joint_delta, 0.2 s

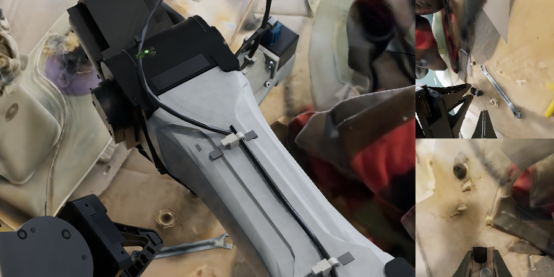R joints 52 141 119 -65 15 68, 336 50 19, 25 -11 -96, -28 -96 4, 24. L joints -53 83 22 21 -16 73, 239 68 45, 66 -42 -62, -56 28 -78, 0. Camera 62 -56 808, 34 14 -93, 39 -92 0

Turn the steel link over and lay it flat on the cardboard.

R500491535476499500499
